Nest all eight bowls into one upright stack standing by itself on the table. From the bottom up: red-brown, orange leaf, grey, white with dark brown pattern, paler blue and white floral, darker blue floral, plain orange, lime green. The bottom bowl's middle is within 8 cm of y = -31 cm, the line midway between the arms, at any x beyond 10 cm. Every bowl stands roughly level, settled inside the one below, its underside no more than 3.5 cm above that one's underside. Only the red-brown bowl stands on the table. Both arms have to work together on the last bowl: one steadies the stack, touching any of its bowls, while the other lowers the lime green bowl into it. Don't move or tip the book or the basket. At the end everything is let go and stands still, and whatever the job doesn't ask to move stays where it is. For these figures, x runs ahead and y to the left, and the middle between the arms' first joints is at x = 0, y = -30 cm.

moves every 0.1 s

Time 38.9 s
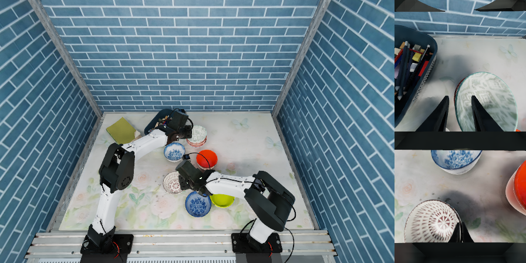C551 R484708344466581547592518535006 L485694407527570567596478484040

R502502499 L500497501
R502502499 L500497501
R502502499 L500497501
R502502499 L500497501
R502502499 L500498500
R502502499
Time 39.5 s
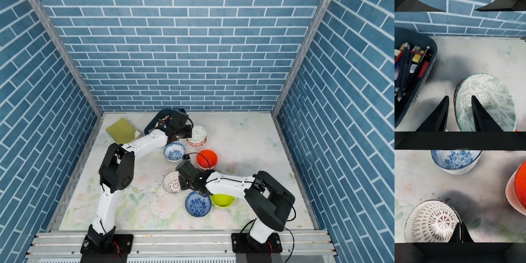C551 R484708344466581547592518535006 L485694408527569567596478484040

R502502499
R502502499
R502502499 L499497499
R502502499 L499497500
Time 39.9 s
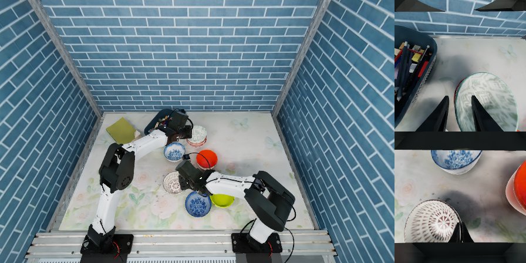C551 R484708344466581547592518535006 L485694408527569567596478484040

R502502499 L499496500
R502502499 L500496500
R502502499 L500496500
R502496499 L499492498
R502491499 L499487496
R502475498499501499495 L496475490
R502458498 L494463484
R502434503500503500495 L479460477
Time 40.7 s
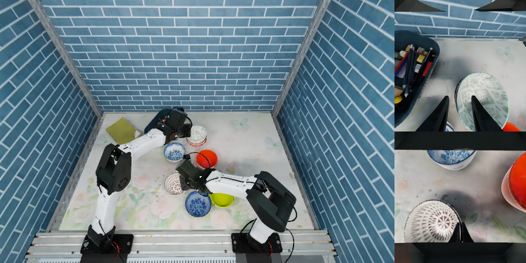C551 R486707342470584545593515534006 L484690406527569568596478484040

R498412509503504503495 L465464474
R500400529506508507495 L446483475498501502500
R508399544507511509495 L434498480497501502500
R522418558507514508495 L431510483497502502500
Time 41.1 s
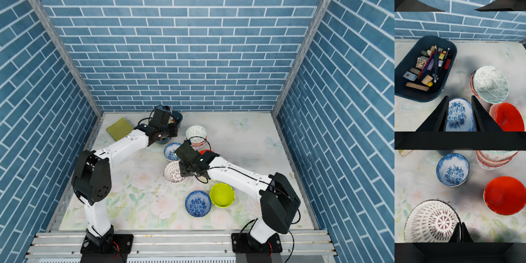C551 R489685350475586545595513527006 L464681399524569568597479487040

R528436563505514506495 L434511484499503501500
R527454565504512504495 L441505485501505500500
R523462567504510503495 L445499487502506499500
R519467565506507504495 L455495490503507499500
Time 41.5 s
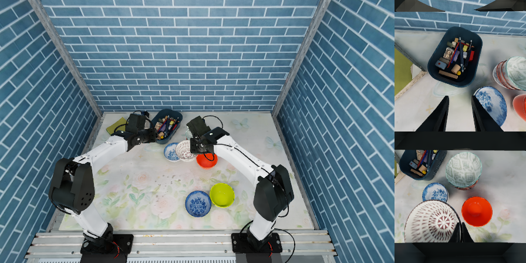C551 R502677370485587547599512509006 L440685394520571567598481491040

R516468563508506506495 L463496492503507499500
R512473557509505506495 L479499493502507499500
R509478554509504506495 L489500494502507498500
R503478543510502506495 L500499497501506498500
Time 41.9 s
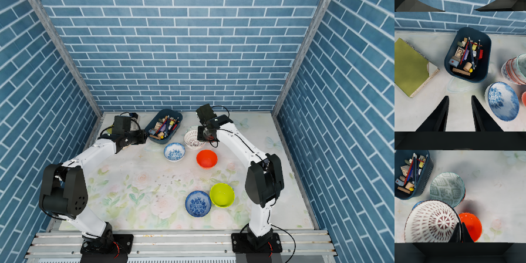C551 R510679385491588546599511499006 L429686392521571568598482489040

R498476535511500506495 L505497499501505498500
R493470525512498507495 L507496500501504498500
R490468522512498506495 L506496500501504498500
R490468521512499506495 L506496500501503498500
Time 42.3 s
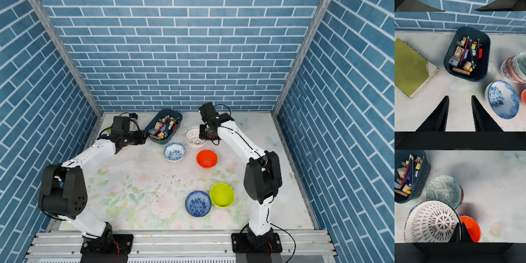C551 R511680387490588546599512499006 L429686392523571567597482487040

R490468520512499506495 L505496500501503498500
R490468519512499506495 L504496501
R491468518512499506495 L503496501
R492471517511499506495 L502497501
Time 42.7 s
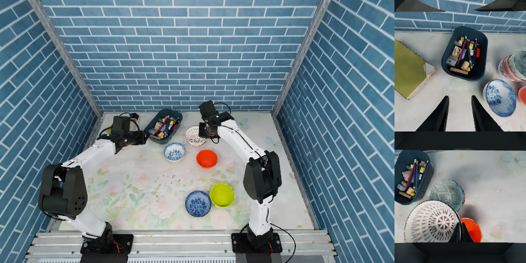C551 R510677390488586549599513500006 L430685391525570567597480484040

R494477513509500505495 L501497501
R496485508506500503495 L500497501
R498491503503500501495 L500498501
R499493500
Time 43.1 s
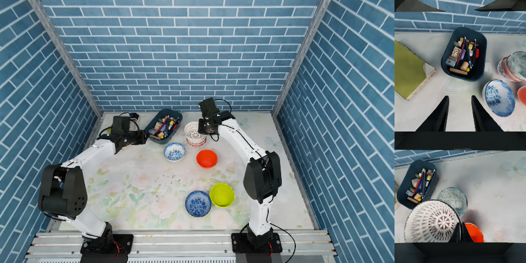C551 R509674393486583554599516501006 L431685391525570567597480484040

R499495499
R500497498
R500498498
R500498498
R500498498
R500498498
R500498498
R501498499
R501498499
R501498499
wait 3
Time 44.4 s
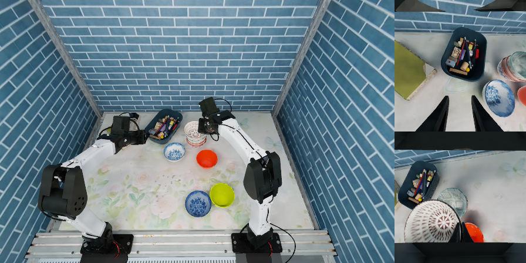C551 R509673393486583554599516501006 L431685391525570567597480484040

hold
hold
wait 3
R500502505 L503501498
R500503509 L507503495
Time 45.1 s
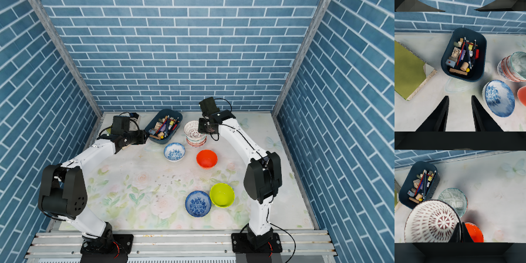C551 R509672393486583555599516501006 L431685392525569567597480484040

R499510522 L517506487
R500520533 L526510479
R501541536497500499495 L538517468
R502559531495500498495 L543522463
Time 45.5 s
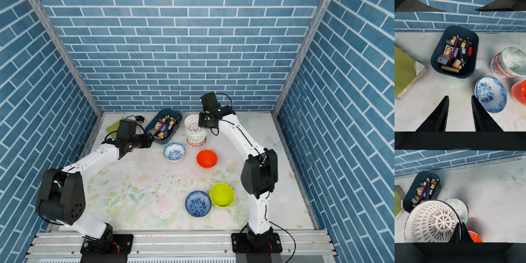C551 R510672401485580558598518501006 L440686386527568568596481481040

R500564519495499498495 L538523465498497500500
R497561511496499499495 L531521470499496500500
R497553507497499499495 L518515480499495500500
R497546507 L510512486499494500500
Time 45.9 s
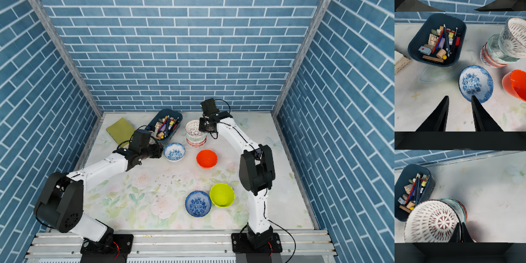C551 R510683403486582555599517501006 L452690377528569567596481480040

R497540507 L502509492499495500500
R498539506 L498509493499496500500
R498536504 L496510494498497500500
R499533503497499499495 L497511493498498500500
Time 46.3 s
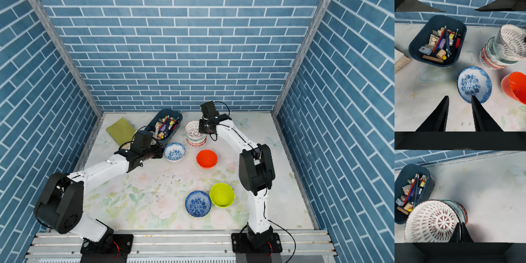C551 R510686404485581557598517501006 L453689377526568569596481482040

R499531502497499498495 L497511493
R500529502496499498495 L497511493497499501500
R500527501496500498517 L498509494
R500525501496500498517 L500505497
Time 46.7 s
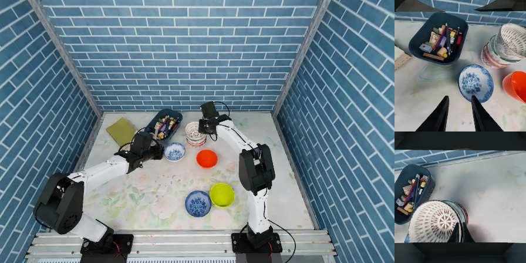C551 R509686404485580558598518502008 L452691376526568568597481483040

R500523501496500498532 L500504497
R501523499494500498519 L500504497
R502518496494500498510 L499504497
R503514494494500497500 L499503498
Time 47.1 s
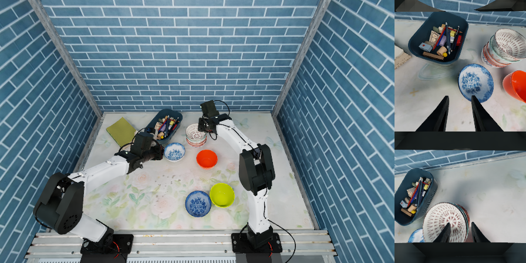C551 R509684406483579560598519502039 L452692375525569568597481484040

R506503486493500497500 L499502498
R507489479492499497500
R505487466494489497500
R503489455495479498500
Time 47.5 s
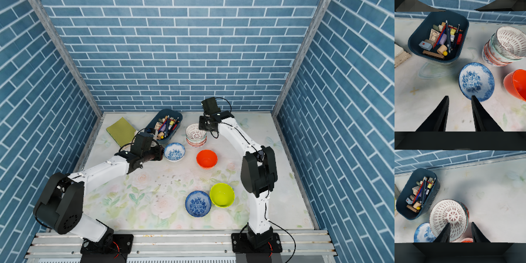C551 R509676401481578559598519507040 L452692375525570567597481484040

R501508447495470498500
R499528447493466497500
R496541450493463497500
R492542453494461498500
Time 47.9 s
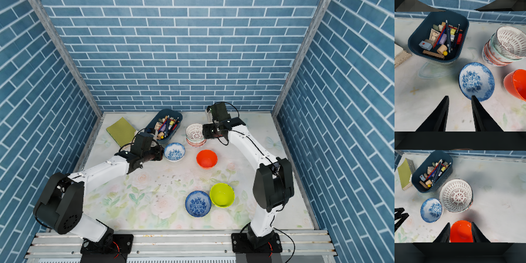C551 R510675386464579550592519535040 L452692375525570567597481484040

R491537452496460499500
R490530452498460500500
R491528451498460501500
R491528449498459501500
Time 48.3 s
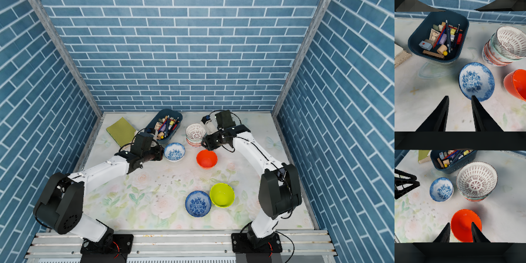C551 R508679375450578537576519563040 L452692375525570567597481484040

R493531446496459501500
R494534442494459500500
R495534439493459500500
R496533437493459501500
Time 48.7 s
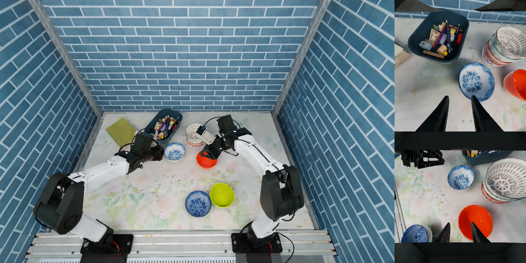C551 R505682364439577519547516587040 L452692375525570567597481484040

R497532436492459501500
R498532434492459501500
R498531433491460500500
R498534431489460500500
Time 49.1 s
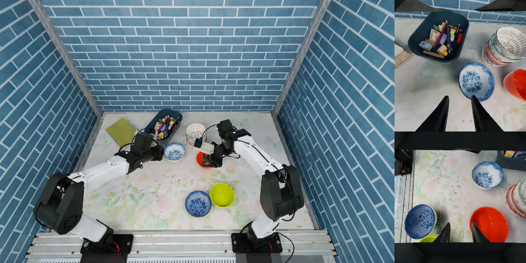C551 R504685350436577497508511599040 L452692375525570567597481484040

R498534431488460499500
R499535433487462499500
R502531442486470498500
R504527450485477498500
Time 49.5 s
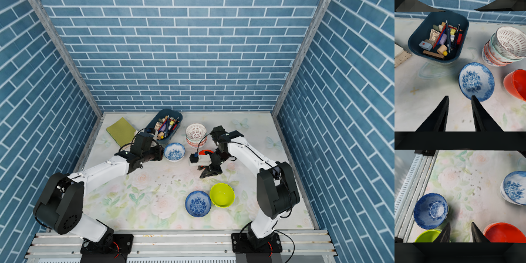C551 R502689339440577478475507596040 L452692375525570567597481484040

R505522461485486498500
R506521468484492497500
R505519472484495497500
R505519473483497497500
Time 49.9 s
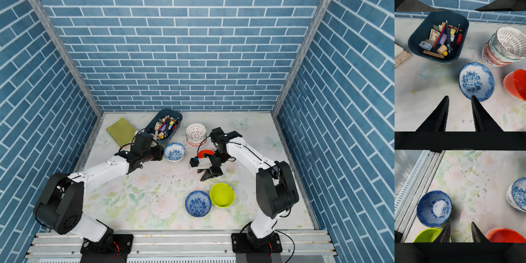C551 R502689336442577475467506594040 L452692375525570567597481484040

R505519474483498497500
R504519474483498496500
R504516478485498496500
R503508485490499498500
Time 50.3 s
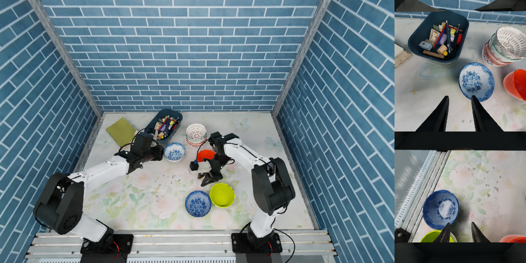C551 R503694331444575465465517592040 L452692375525570567597481484040

R502501491495500499500
R501499496
hold
hold
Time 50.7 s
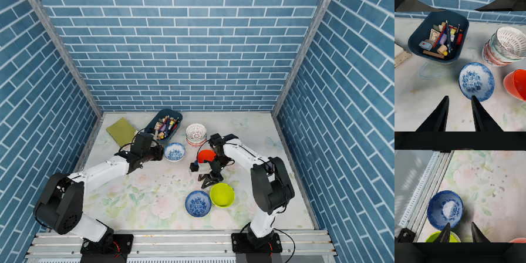C551 R503694329445574462465521591040 L452692375525570567597481484040

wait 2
L502502504
L503504508
L506510518
L510515527
L512524532
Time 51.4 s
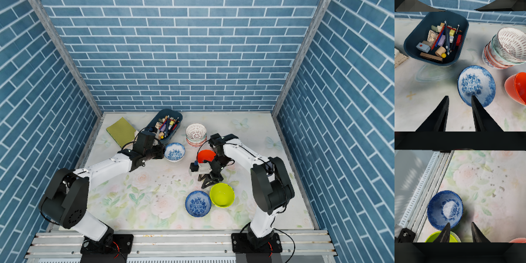C551 R503694329445574462465521591040 L454694379525570567597481484040

L511530531
L508530524
L505528520
L503521516
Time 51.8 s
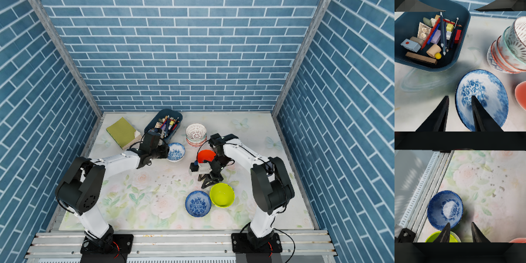C551 R503694329445574462466521591040 L456703384525571566597481484040

L502518514
L500514510502499500488
L499511507501500500488
L498510505500500501483
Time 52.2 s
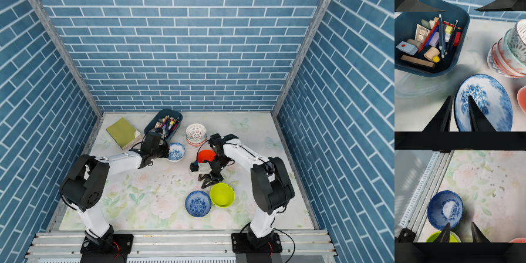C551 R503694329445574462466521591040 L457704386526569568597480483027

L497512503499500501490
L497513502499500501488
L498513502499500501492
L499513501498500501484
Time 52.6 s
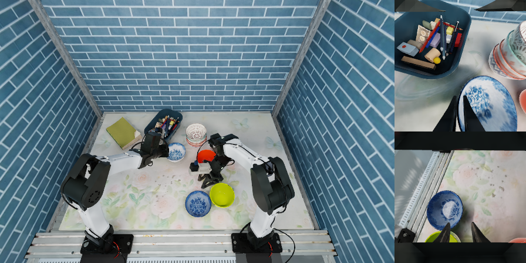C551 R503694330445574462466521591040 L457705387526568569597480484009

L499510499498500501488
L499507498498500501495
L499506497498500501495
L499500497498500501495
L499495497
L499479497
